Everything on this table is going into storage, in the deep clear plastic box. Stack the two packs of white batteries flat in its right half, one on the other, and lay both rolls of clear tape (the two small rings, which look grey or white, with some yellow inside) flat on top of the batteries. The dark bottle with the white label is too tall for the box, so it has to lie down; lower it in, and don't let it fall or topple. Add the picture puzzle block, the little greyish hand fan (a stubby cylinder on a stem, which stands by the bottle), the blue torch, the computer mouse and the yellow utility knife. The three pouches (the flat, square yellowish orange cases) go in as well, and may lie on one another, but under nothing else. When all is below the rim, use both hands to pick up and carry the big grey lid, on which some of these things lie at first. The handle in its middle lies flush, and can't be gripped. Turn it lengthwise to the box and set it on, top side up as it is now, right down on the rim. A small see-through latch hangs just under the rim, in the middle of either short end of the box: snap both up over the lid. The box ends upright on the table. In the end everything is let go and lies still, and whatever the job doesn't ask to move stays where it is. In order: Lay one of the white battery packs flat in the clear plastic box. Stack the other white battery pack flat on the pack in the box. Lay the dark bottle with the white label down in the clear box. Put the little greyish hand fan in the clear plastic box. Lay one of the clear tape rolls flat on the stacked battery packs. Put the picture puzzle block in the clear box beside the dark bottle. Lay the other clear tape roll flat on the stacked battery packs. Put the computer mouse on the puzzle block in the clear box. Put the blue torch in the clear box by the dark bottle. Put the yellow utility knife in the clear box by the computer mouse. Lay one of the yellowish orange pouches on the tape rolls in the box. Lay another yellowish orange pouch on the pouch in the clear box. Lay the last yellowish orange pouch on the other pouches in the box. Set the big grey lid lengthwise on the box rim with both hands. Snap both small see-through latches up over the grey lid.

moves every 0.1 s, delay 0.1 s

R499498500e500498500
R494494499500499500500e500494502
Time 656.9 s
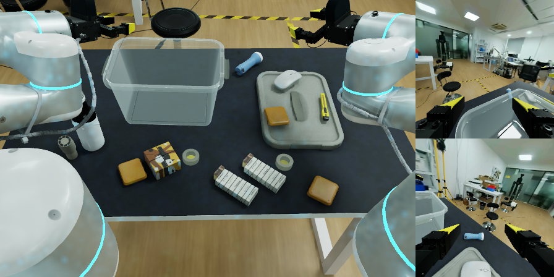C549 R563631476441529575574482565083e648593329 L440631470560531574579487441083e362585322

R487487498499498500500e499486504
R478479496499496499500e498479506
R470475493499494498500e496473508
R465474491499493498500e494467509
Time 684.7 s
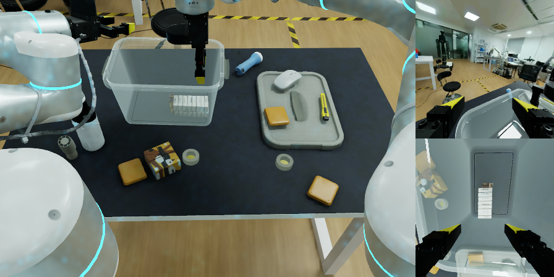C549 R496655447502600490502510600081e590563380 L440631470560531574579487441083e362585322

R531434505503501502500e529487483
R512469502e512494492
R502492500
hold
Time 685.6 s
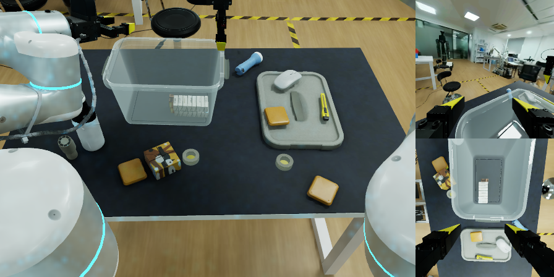C549 R507635449500600495500505600081e603558373 L440631470560531574579487441083e362585322

R562555484505482494500e541492470
R576568467504478493500e550491460
R582577447501476493500e553491451
R577578426498474496500e552492446
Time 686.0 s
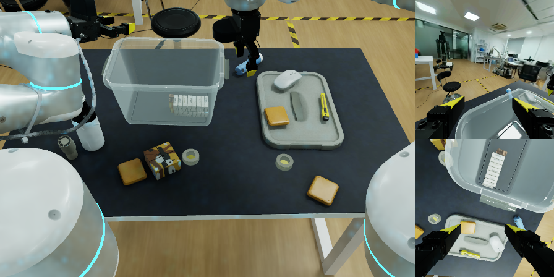C549 R528655444507600505469497595081e617555362 L440631470560531574579487441083e362585322

R566573410495475499500e548493442
R551562401494477501500e542495443
R533548405494481504500e534497449
R517533420494486505500e524498458
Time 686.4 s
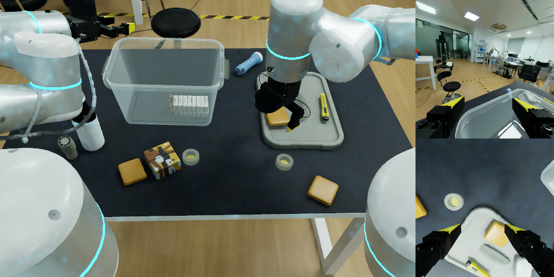C549 R549680413505600505436499577081e634553342 L440631470560531574579487441083e362585322

R510519447496493503500e515499473
R504508475498498502500e507500488
R501502493
hold
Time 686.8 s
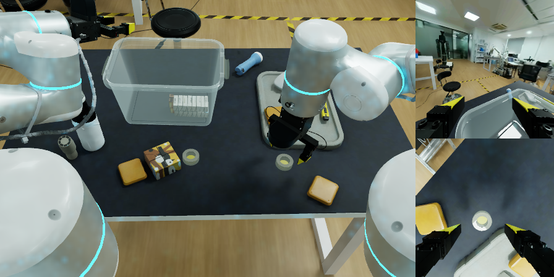C549 R552686395501600501428500569081e639552333 L440631470560531574579487441083e362585322

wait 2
L495503494e497500493
L484509476501502501500e491498473
L470517452502503502500e485497447
L457520431502503501500e483495423
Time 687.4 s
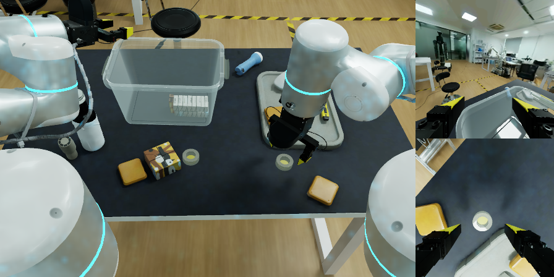C549 R552686395500600501428500570081e640552332 L438633464562531572577490437083e360585315

L455517418503502499500e487494407
L458511416505500499500e494493402
L469503421507499497500e502493407
L479496436507499497500e507494423
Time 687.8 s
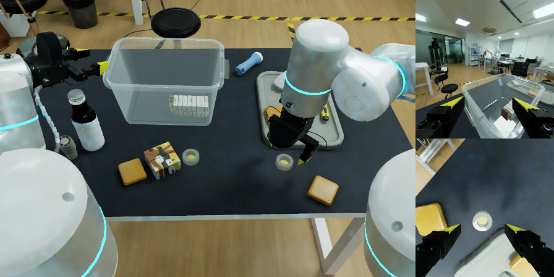C549 R552686395500600501428499570081e640553332 L427638439566527570574496432083e356583289

L487495458504498497500e508497448
L492497481e505499475
L497499493
hold
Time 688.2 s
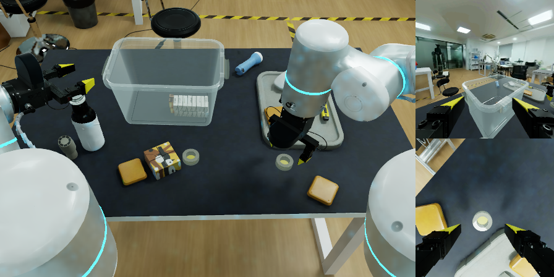C549 R552686395500600501428499570081e640553332 L421637421566520572574498433083e358581268

hold
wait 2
L487518493e501505492
L463560473503499499500e506521473
L442600450504497498500e511534457
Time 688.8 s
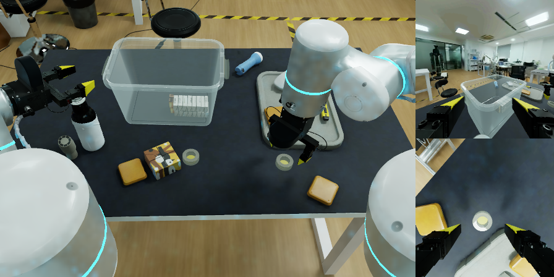C549 R552686395500600501428499570081e640553332 L422638420567519571573499431083e358582267

L446597447500494497500e512531459
L465557468497494499500e508514477
L487517490498497500500
L497500500
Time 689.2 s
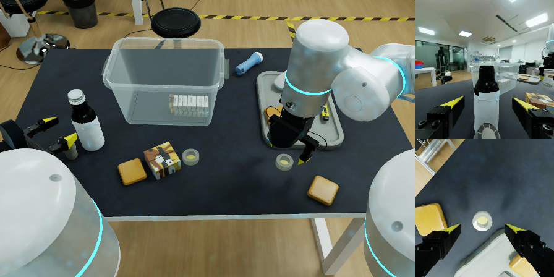C549 R552686395500600501428499570081e640553332 L406668404565514574575500434083e362592254

hold
hold
L503500505
L506501509
L511501512
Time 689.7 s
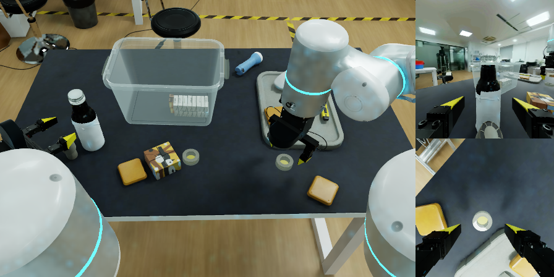C549 R552686395500600501428499570081e640553332 L406668405565515575576501435083e362592254

L512500512
L513500512
L513501512
L513501512
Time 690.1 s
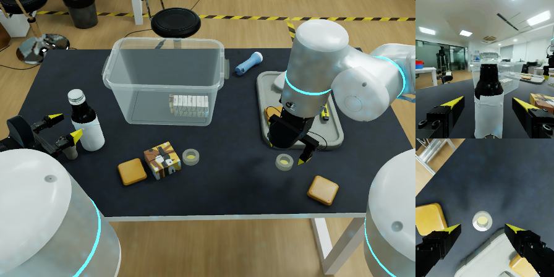C549 R552686395500600501428499570081e640553332 L409669409564515575576501435083e361596258

L512500512
L509499508
L509499507
L508501508
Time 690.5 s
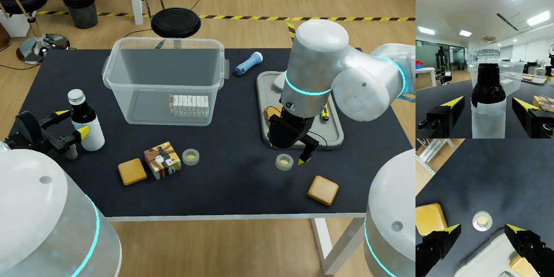C549 R552686395500600501428499570081e640553332 L412669412565515575576501435083e360599261

L509501508
L508500507
L506500507
L505500505
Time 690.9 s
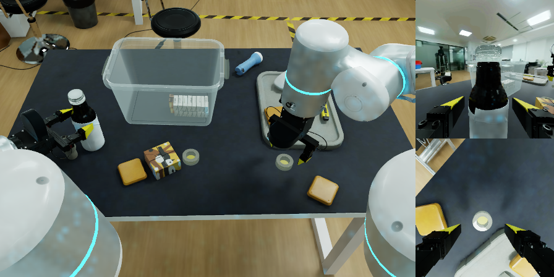C549 R552686395500600501428499570081e640553332 L414670415565515575576501434083e360601263

L504500503500501500460
L502500502500501500460
L501501501500500500460
L500501501500500500460
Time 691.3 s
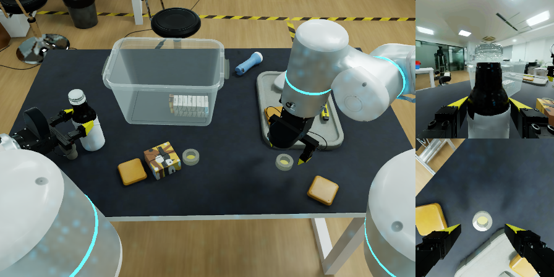C549 R552686395500600501428499570081e640553332 L415669416565515574575501434066e359601265

L500501500500500500460
L500501500500500500460
L500497500
L500492500
L500489500
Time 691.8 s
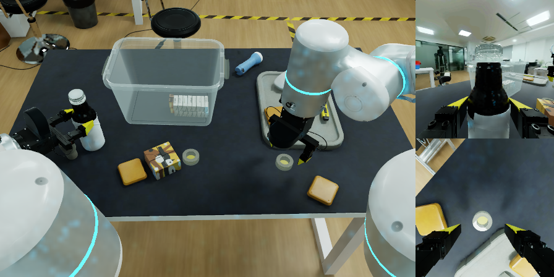C549 R552686395500600501428499570081e640553332 L415669416565515574575501434066e359601265

L501486500
L501485501
L501485501
L501489500
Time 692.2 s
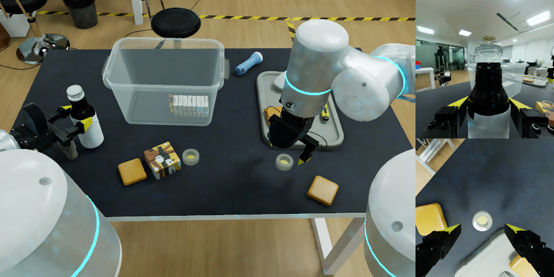C549 R552686395500600501428499570081e640553332 L415666416565515574575500434066e359599264

L500494500
L500497500
L500497500
L500497500
L500497500
L500497501
L501498501
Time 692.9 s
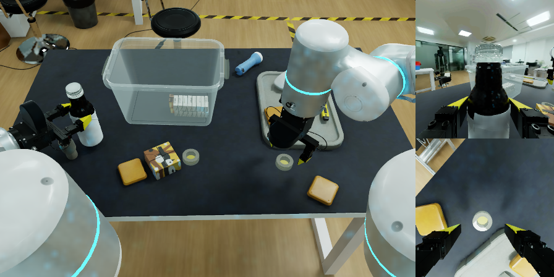C549 R552686395500600501428499570081e640553332 L415664416565515574575501434066e359598264

hold
hold
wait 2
L500494504503502503490e499497503
L500477515511507513490e496490512
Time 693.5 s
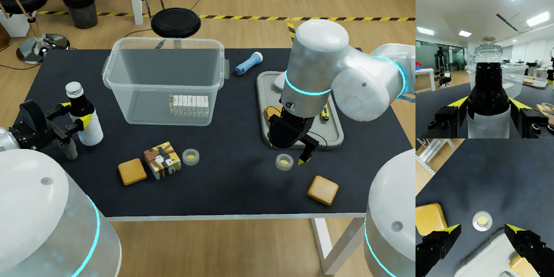C549 R552686395500600501428499570081e640553332 L416663416565514574575501434066e359597265

L502455530522514526490e493480525
L508436541531520536490e492470537
L519427546537526543490e493462547
L531427545539530547490e496458554
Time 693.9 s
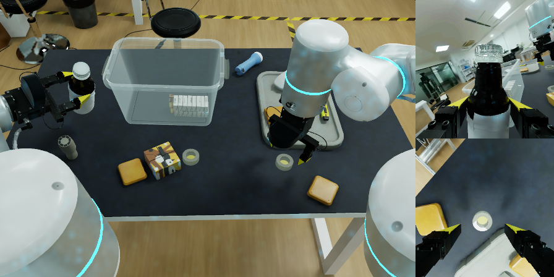C549 R552686395500600501428499570081e640553332 L418645426575519564547552429066e357589273

L539434541539533548490e500456557
L544445536537534546490e505456557
L542458531533532542490e509459553
L537471526526528535490e511466546
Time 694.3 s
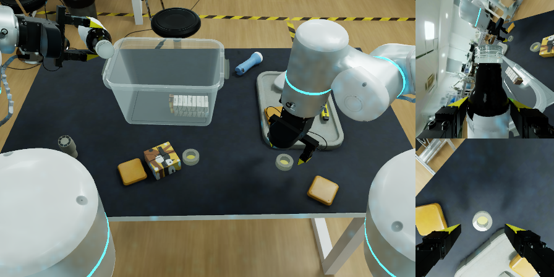C549 R552686395500600501428499570081e640553332 L431623438580540544477589461066e357574290

L528481520519522527490e510474537
L516489514511513516490e507485524
L506495508504504506490e503494511
L500499505
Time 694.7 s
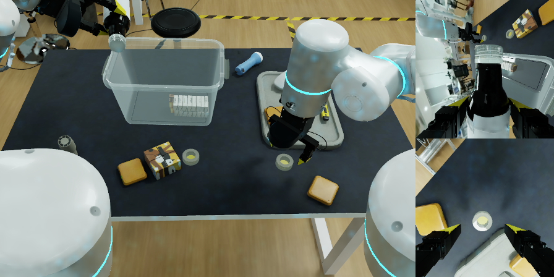C549 R552686395500600501428499570081e640553332 L444615445572560534436577501066e361563304

L498500503
L498500502
L497500502
L497500502
L498500501
hold
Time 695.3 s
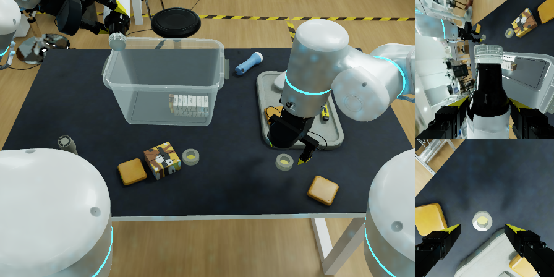C549 R552686395500600501428499570081e640553332 L444614445572560534436576501066e361562305

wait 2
L502504501502502502490e500502503
L507513503506507507490e501503510
L515525506510514514490e503504521
L523536508514520521490e506505531
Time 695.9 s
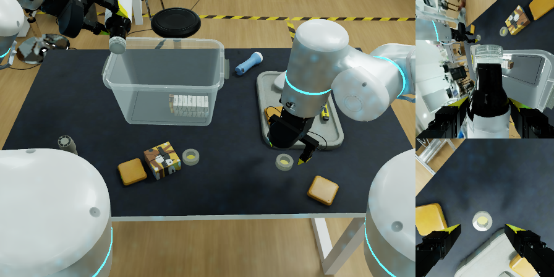C549 R552686395500600501428499570081e640553332 L444618446569564533430570511066e361563308

L528543511517526525490e509507539
L531548513519530528490e512508544
L532551515519533529490e515508547
L532549515518535529490e518508548
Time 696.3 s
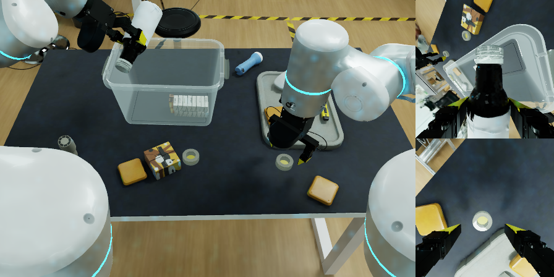C549 R552686395500600501428499570081e640553332 L453635450552580529423530556066e365565321

L530546516517534528490e519508545
L527540516515531525490e519508541
L524533514513526521490e518507534
L519524511509520516490e515505526
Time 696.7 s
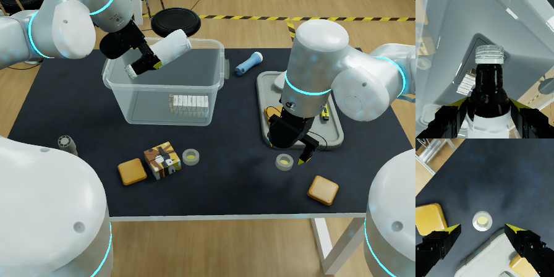C549 R552686395500600501428499570081e640553332 L462653456531590531455485588066e371568336

L513515507505512509490e510504517
L507506504502505503490e505502508
L502502501
hold
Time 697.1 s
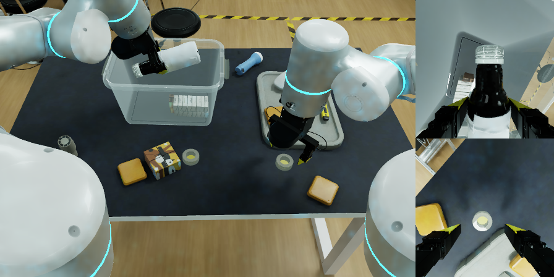C549 R552686395500600501428499570081e640553332 L466658458525591533471475592066e374569342

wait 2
L497517505502504504490e502508506
L489553515506514513490e508526519
L486582520509522521490e515538528
L490573515506518518490e516532526
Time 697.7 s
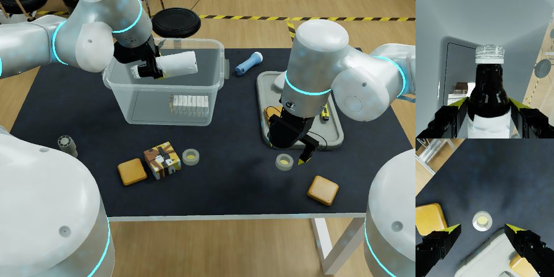C549 R552686395500600501428499570081e640553332 L462670463519591537489465593066e376574346

L499537506502508509490e510515515
L502509503
L502500501
hold
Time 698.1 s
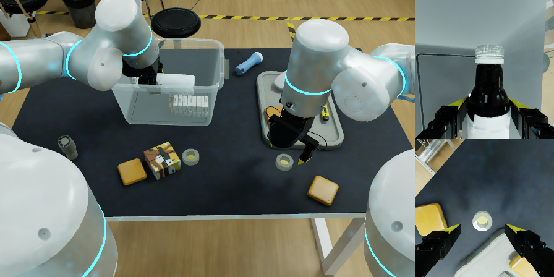C549 R552686395500600501428499570081e640553332 L461684465512591539504461592066e379581351

hold
L501504501
L501507501
L500510500
L499509500
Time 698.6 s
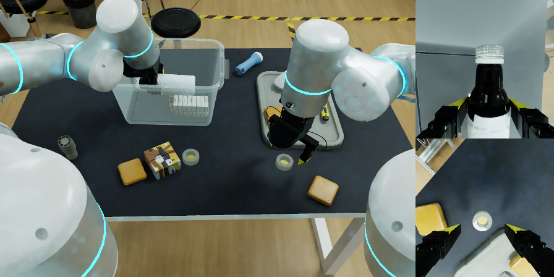C549 R552686395500600501428499570081e640553332 L461684466512591539504460592066e379582352

L499509500
L500506500
L500503499499500500514
L500501500500500500507
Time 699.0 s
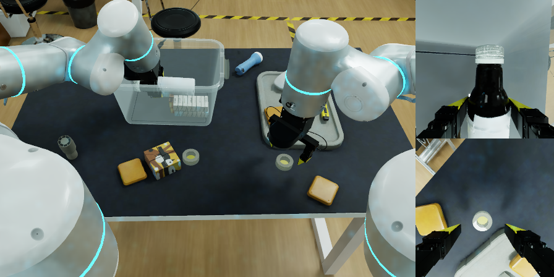C549 R552686395500600501428499570081e640553332 L461688466512591539504461592067e380584352

L500500500500500500505
hold
hold
hold
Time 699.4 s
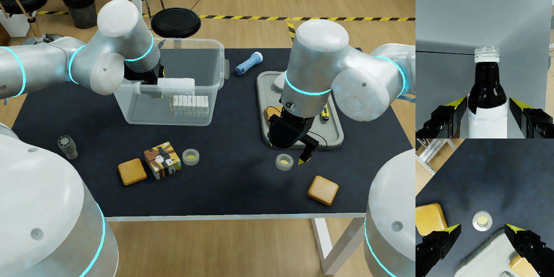C549 R552686395500600501428499570081e640553332 L461687466512591539504461592073e380584352

hold
L499495497
L498490495
L498486494
L498486494
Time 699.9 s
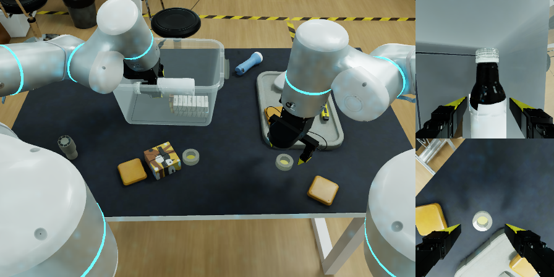C549 R552686395500600501428499570081e640553332 L461685465512592538504461592073e379582352

L498491496
L499496498
hold
hold
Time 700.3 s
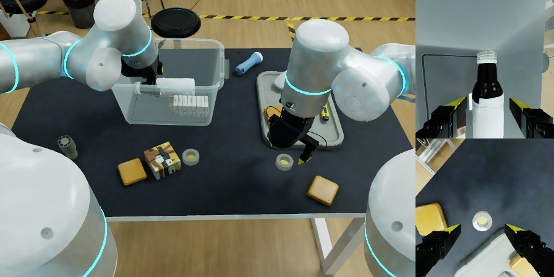C549 R552686395500600501428499570081e640553332 L461682464512591539504461592073e378579350

hold
L496490500499498499500e499493497
L492464501497495498500e498474493
L492434502496492497500e500453488
L500413501496491497500e504440485
L509416496497494498500e507443485
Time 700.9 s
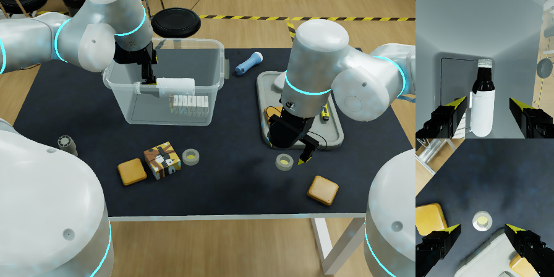C549 R552686395500600501428499570081e640553332 L458667463512594533494467594073e378568347

L512438496e507460489
L507472497e503483494
L501493498
hold
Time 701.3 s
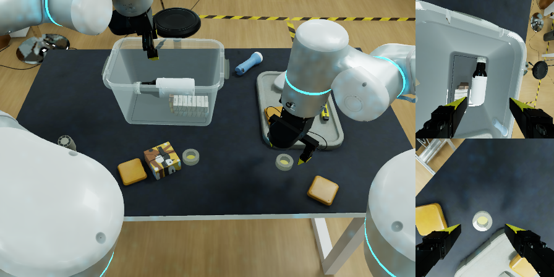C549 R552686395500600501428499570081e640553332 L461647462512594532491469595073e380554344

hold
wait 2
L494500491498496499500e500492494
L480498467492488498500e499471478
L463494439487478497500e501447456
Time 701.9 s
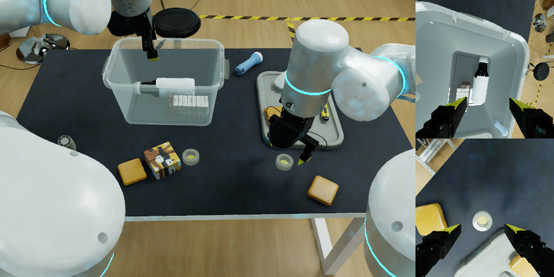C549 R552686395500600501428499570081e640553332 L460647459512595530485472595073e381550341

L454486421485470497500e507431439
L456481416486467497500e516428431
L466479425489471498500e522437436
L478485448493481499500e518459454
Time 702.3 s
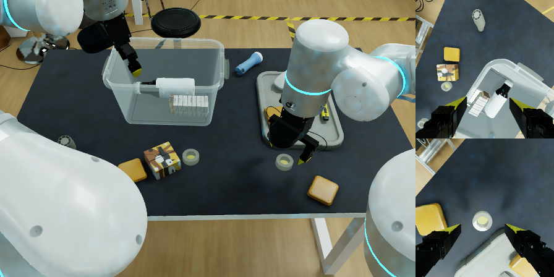C549 R552686395500600501428499570081e640553332 L447641431509598515446493584073e385528323

L490493475497492500500e508482477
L496498492
hold
hold
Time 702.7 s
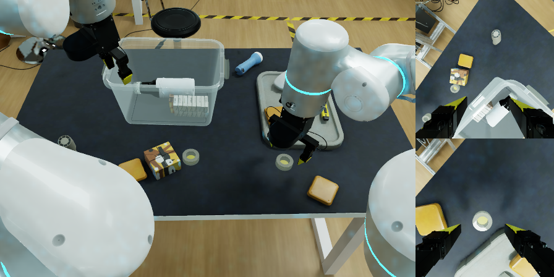C549 R552686395500600501428499570081e640553332 L443638421508599511436496577073e389519313

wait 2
L497506498499496499500e502499502
L488522492496487498500e506496506
L474542481492475497500e513493512
L459558470489465498500e518491517
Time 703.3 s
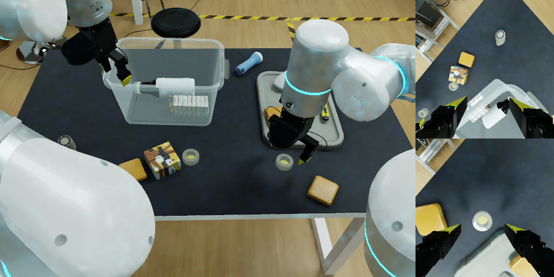C549 R552686395500600501428499570081e640553332 L440642421510599511426500567073e391518314

L442564461489459500500e522490520
L430561455490458503500e523490521
L425551451490460506500e523491520
L434537457493467506500e519494517
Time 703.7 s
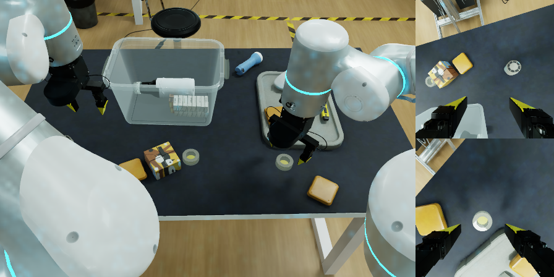C549 R552686395500600501428499570081e640553332 L418662409506600505401505513073e398514320

L455522470496480505500e513497512
L480512482497492503500e506499507
L496505493
L500502499
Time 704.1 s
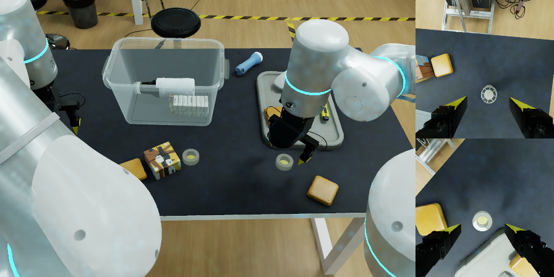C549 R552686395500600501428499570081e640553332 L402669400500600501401500487073e403512324

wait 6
L499505500500500500490
L498509500500500500490
L499513499499500500494
L499513499
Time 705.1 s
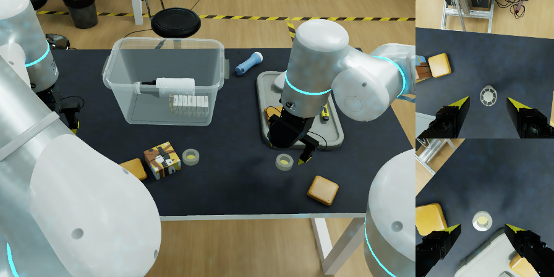C549 R552686395500600501428499570081e640553332 L402672400500600501401500487064e402514326

L500513499e491510506
L500513499e490510505
L500508501
L499507501
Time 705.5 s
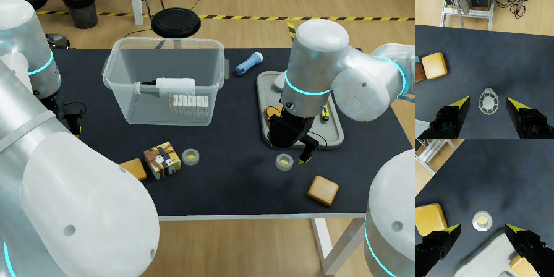C549 R552686395500600501428499570081e640553332 L402676399500600500401500488064e400517328

L500508500
L500508499
L500507500
L500507500
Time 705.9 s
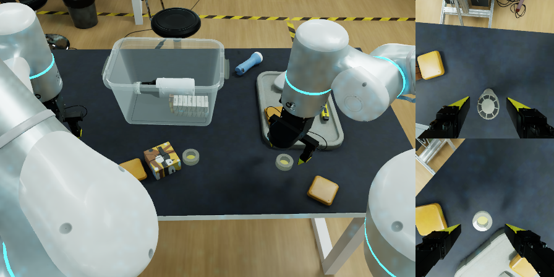C549 R552686395500600501428499570081e640553332 L402679399500600500401500488064e399519330

L500505500
L500502499500500500460
L500500500500500500460
L500500500500500500460
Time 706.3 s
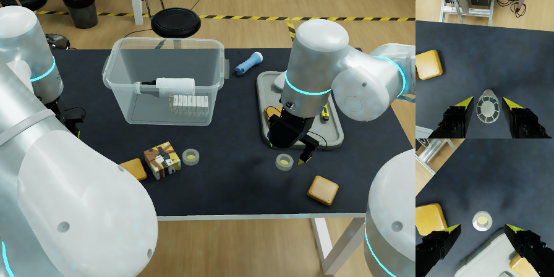C549 R552686395500600501428499570081e640553332 L402680399499600500401500488044e398520331

L501500500500500499462
L501500500500500499462
L500500500500500500462
L500496500
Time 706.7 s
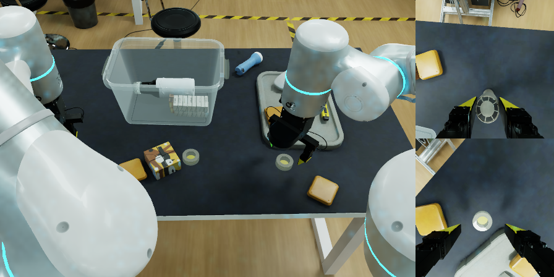C549 R552686395500600501428499570081e640553332 L402680400500600500401500488039e398520331

L500492500
L501489501
L501488502
L501487502
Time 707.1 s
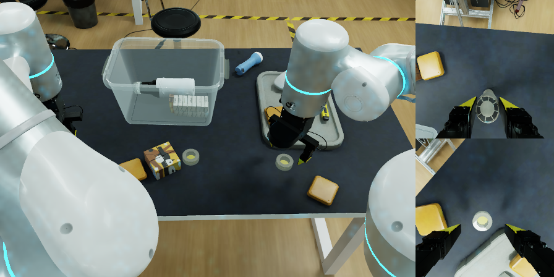C549 R552686395500600501428499570081e640553332 L402678399499600500401499488039e399518330

L501487501
L501491502
L501496502
hold
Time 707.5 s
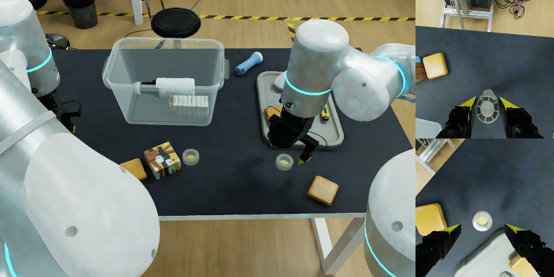C549 R552686395500600501428499570081e640553332 L402675399499600500401499488039e400516327

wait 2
L505497503500502499490e498500497
L518490511500506497490e498499495
L536479522500512496490e498498492
L551465533501518495490e498496489
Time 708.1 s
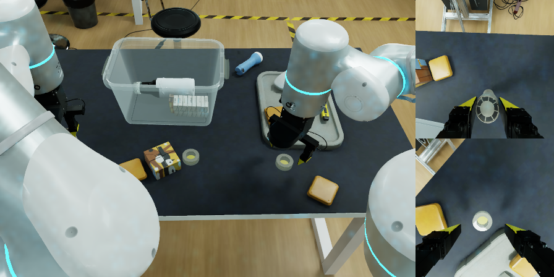C549 R552686395500600501428499570081e640553332 L407673400502600498400502494039e400515326

L561451540502523495490e498495486
L565438540502525495490e498494484
L566427538503527497490e498493482
L561420532505528499490e499492481
